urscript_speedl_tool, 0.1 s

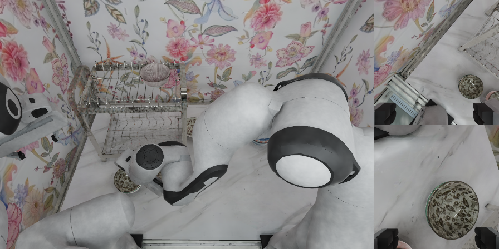R -181 739 350, -30 93 22, -81 -37 45, 76. L -415 494 330, 0 100 0, 77 0 64, 78. Camera 880, 0 77 64, 100 0 0

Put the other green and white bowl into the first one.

speedl(in_tool([0.007, -0.027, 0.112, 0.00, 0.00, 0.00]), a=5) # right
rq_move(1) # right
speedl(in_tool([0.000, 0.000, 0.000, 0.00, 0.00, 0.00]), a=5) # left
rq_move(0) # left
